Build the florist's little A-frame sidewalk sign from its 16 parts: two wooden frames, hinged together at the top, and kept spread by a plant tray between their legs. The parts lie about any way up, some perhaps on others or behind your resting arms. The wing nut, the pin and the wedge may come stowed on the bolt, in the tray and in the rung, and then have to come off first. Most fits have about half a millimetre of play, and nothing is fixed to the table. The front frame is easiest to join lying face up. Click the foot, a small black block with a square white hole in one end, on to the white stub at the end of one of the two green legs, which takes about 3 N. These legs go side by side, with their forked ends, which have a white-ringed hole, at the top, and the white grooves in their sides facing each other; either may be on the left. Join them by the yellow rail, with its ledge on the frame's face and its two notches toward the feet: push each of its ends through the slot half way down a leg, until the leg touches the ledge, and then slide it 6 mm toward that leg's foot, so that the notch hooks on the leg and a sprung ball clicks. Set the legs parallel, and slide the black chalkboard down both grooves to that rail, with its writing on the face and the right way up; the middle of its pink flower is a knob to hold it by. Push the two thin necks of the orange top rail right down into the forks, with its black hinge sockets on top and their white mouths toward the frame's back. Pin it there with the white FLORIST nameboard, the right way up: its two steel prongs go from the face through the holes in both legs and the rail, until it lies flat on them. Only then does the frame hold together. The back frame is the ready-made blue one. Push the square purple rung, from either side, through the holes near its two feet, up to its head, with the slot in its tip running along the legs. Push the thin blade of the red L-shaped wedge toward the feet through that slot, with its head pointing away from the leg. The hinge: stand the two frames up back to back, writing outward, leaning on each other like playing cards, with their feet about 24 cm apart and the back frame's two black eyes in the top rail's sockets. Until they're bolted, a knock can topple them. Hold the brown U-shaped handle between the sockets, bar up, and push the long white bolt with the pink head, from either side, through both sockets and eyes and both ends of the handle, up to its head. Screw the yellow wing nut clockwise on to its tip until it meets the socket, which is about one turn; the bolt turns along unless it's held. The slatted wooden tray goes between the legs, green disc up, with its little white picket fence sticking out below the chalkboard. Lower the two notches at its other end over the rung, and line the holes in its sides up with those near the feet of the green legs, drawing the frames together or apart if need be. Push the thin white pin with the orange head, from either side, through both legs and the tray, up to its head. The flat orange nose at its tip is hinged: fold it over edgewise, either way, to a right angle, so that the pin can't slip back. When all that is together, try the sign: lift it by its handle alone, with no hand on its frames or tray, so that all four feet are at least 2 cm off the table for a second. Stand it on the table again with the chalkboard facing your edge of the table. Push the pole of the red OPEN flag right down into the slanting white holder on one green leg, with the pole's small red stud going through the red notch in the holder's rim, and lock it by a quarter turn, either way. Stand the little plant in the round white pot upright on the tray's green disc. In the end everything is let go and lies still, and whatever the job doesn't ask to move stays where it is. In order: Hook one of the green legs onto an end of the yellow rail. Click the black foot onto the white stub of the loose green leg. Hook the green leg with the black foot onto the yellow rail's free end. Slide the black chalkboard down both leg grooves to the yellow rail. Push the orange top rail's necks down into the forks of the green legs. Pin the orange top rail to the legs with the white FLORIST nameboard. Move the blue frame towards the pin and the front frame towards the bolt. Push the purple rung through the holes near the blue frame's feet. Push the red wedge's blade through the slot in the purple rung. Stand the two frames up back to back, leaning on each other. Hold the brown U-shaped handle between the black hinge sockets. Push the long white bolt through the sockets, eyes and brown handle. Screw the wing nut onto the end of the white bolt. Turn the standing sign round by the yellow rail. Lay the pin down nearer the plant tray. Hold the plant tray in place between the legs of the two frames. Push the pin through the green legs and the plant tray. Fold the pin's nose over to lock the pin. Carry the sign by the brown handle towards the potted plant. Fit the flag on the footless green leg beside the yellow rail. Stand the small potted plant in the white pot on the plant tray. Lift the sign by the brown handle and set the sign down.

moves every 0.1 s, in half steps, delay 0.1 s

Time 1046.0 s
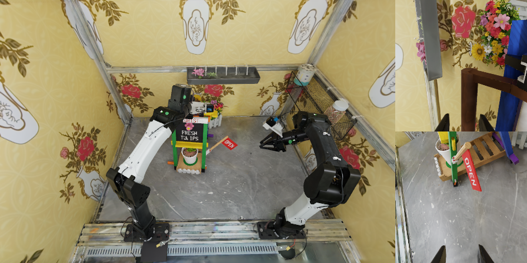C549 R570658363421560513537529588032 L490623401519543588496590457030

L496514520
L498510522
L498508522
L498506520
L498508522
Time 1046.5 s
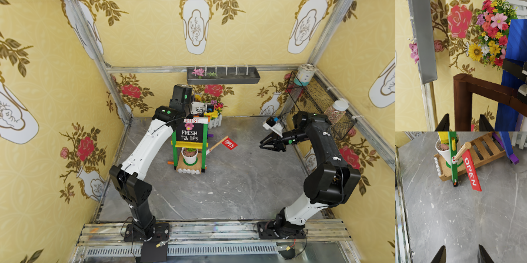C549 R570658363421560513537529588032 L490625403518545587495589455030

L498506524
L498502524
L498500520
L497496516
L495496512502502498469
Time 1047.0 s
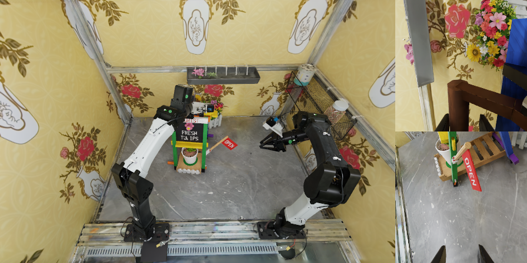C549 R570658363421560513537529588032 L491627405518546587495589454030

L495496512502502498469
L495502510500502500485
L497500510500502500484
L497500508500500500484
L497502508
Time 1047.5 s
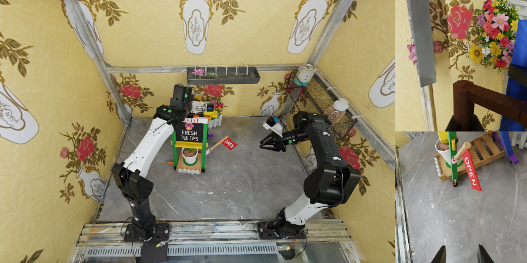C549 R570658363421560513537529588032 L490626405519545587496589455016

L497502506
L499500506
L497500506
L499500506
L497500506
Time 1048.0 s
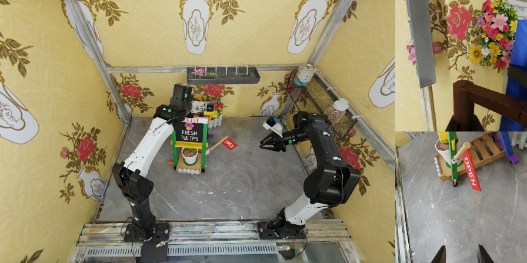C549 R570658363421560513537529588032 L491627406520546587495589454016

L497500506
L496500504
L496500504
L496500504
L496500504
L498500504
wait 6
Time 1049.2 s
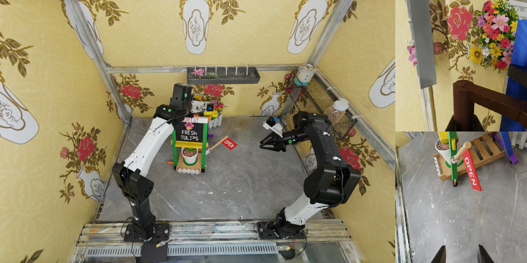C549 R570658363421560513537529588032 L491626406520545587495589455016

hold
L500488500504500498490
L502474500508500495490
L500458498513500493490
L500442498517500490490
L500424496521500490490
L498406496527500488490
L497400492525500488490
L497396486525500488490
L496390480525498488490
L494384472525498488490
